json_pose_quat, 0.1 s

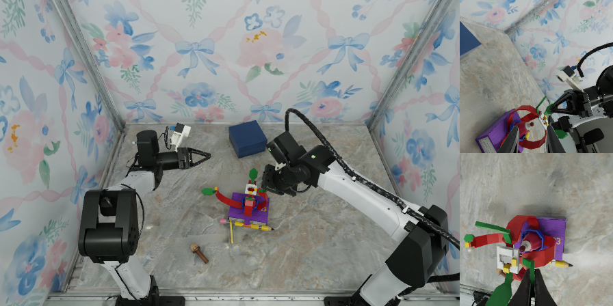R 299 -41 184, 27 33 -91, -14 -92 -38, 3. L 395 147 214, 21 -98 -7, -52 -17 84, 29. Camera -119 70 881, 62 0 -78, 0 -100 0
{"right": {"position": [0.299, -0.041, 0.184], "rotation": [0.181, -0.971, 0.097, -0.119], "gripper": 0.003}, "left": {"position": [0.395, 0.147, 0.214], "rotation": [0.631, 0.719, -0.133, 0.259], "gripper": 0.029}}

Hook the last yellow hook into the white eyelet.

{"right": {"gripper": 0.000}, "left": {"position": [0.372, 0.174, 0.195], "rotation": [0.621, 0.756, -0.024, 0.205], "gripper": 0.032}}
